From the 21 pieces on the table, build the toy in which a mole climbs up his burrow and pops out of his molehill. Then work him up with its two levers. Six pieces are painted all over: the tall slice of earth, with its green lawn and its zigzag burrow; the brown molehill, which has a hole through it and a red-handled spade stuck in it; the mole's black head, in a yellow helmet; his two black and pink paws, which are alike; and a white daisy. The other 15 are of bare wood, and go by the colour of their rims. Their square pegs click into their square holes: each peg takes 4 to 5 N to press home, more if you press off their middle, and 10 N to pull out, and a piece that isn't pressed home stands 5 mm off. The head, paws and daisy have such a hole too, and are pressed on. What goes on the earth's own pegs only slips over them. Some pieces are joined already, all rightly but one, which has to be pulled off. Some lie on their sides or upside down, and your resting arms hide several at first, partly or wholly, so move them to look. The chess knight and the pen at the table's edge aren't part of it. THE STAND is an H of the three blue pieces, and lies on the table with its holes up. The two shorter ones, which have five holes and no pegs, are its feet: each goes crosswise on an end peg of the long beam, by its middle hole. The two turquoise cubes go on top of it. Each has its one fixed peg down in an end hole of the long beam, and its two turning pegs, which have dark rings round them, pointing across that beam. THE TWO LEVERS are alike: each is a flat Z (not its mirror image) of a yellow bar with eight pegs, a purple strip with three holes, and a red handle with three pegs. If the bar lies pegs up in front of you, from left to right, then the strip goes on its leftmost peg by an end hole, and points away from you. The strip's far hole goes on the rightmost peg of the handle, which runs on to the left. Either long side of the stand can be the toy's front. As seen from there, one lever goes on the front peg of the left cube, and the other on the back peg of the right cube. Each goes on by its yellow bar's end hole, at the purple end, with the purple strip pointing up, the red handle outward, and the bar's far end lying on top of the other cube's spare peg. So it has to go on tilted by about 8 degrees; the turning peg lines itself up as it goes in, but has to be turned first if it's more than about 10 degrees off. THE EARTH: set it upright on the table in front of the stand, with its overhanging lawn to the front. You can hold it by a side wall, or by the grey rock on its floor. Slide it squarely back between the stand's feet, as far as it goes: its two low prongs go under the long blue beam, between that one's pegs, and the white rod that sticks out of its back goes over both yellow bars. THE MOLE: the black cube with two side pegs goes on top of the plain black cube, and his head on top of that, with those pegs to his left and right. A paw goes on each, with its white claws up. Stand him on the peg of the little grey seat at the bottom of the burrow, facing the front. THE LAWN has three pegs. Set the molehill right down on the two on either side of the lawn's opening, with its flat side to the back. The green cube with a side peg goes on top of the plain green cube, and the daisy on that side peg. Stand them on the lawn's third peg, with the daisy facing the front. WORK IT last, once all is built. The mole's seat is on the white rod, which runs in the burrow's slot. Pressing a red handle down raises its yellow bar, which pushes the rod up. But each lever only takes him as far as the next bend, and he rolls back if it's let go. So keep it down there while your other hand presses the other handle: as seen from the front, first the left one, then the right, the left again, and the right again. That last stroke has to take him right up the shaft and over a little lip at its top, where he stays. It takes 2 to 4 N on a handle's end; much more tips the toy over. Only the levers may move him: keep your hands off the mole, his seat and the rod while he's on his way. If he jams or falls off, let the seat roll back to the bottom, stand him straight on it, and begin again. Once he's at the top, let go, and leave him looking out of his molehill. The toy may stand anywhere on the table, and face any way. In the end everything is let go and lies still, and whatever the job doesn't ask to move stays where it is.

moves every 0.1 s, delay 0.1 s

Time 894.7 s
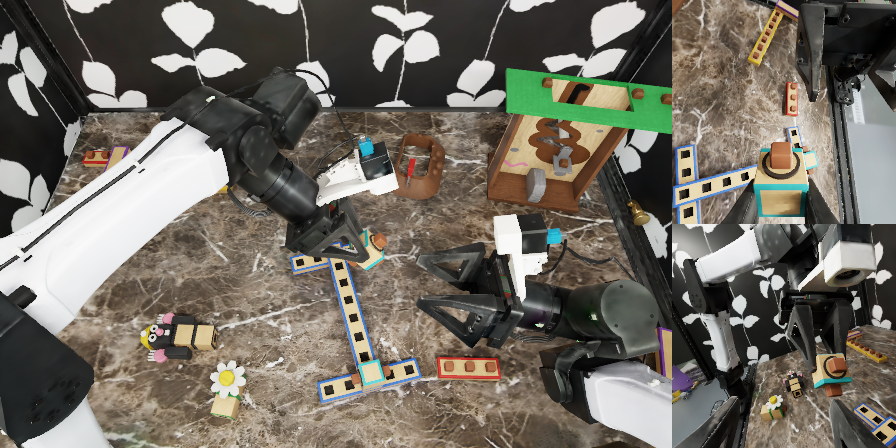C558 R522617299403486518512536593065 L506624313569569478502468405031

R501505492 L482532526500498520490
R501505492 L479535526499498521490
R501505492 L482530524499499519490
R501505492 L481534527500498520490
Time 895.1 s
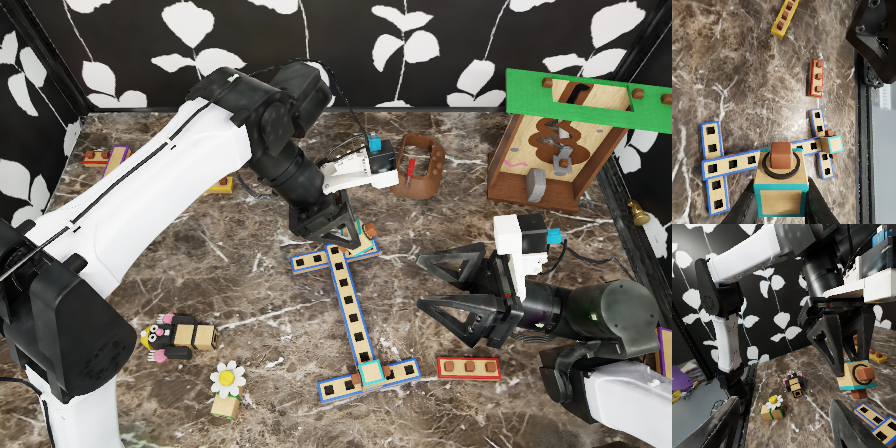C558 R522617299403486517511536593065 L504631322557580481508472404031

R501504493 L479537526499498521490
R501501496 L480534523499498519490
L479537525499498520490
L478539523499498520490
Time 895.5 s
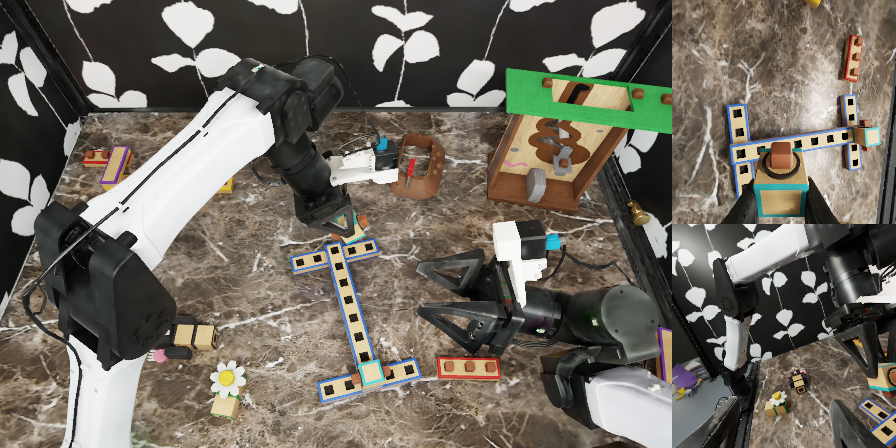C558 R522619297402487516510537592065 L502640331544589485514476404031

L479536522499499519490
L481536516498499515490
L482533510497499512490
L484529506497499510490
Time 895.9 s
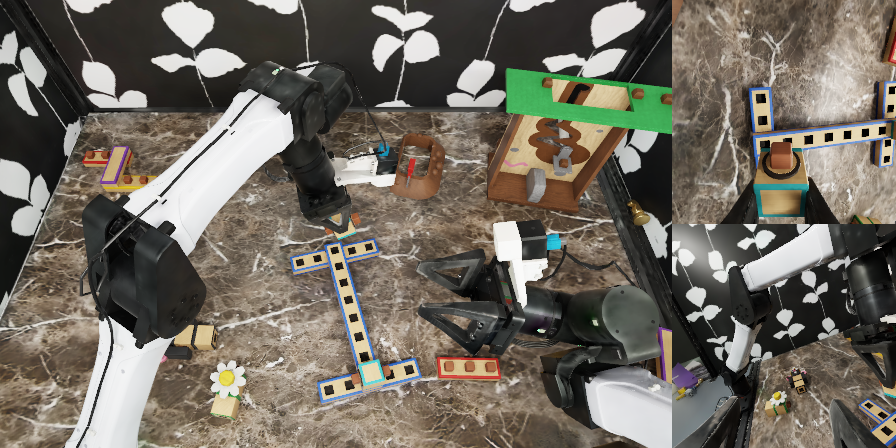C558 R522618297402487516510537592065 L499648337532594488519481404031

L487527504497499508490
L489528503496500506490
L490529502496500505490
L492527502496500504490
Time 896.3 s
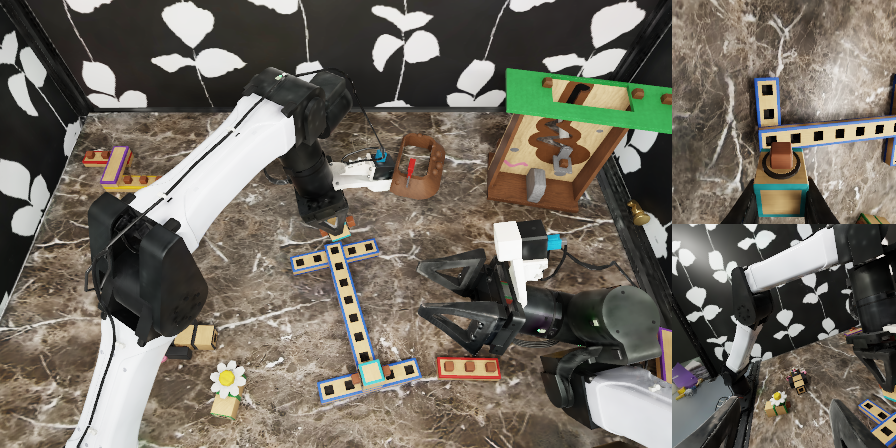C558 R522618297402486516510537593065 L498652338528595488520482404031

L492526502497500504490
L493521503497500503490
L492521502497500503490
L493520502497500503490
